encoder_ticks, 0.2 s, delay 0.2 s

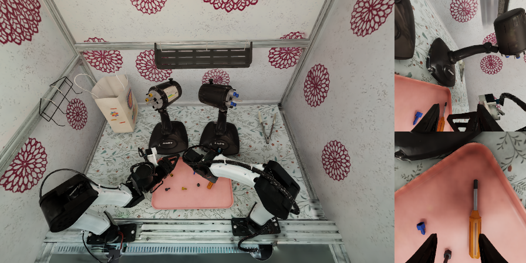R joints 49 88 56 -50 21 83, 229 -128 74, 38 -13 -91, -55 -83 -11, 49. L joints -48 86 18 60 -6 -71, 270 25 145, 73 -67 -13, -14 -33 93, 45. Camera -159 -76 894, 61 0 -79, -5 -100 -3
2610,3048,2680,1475,2290,2995,49,1496,3032,2258,2727,1974,1235,45

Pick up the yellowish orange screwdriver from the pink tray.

2613,3057,2670,1428,2298,3000,48,1492,3023,2255,2742,1965,1228,46
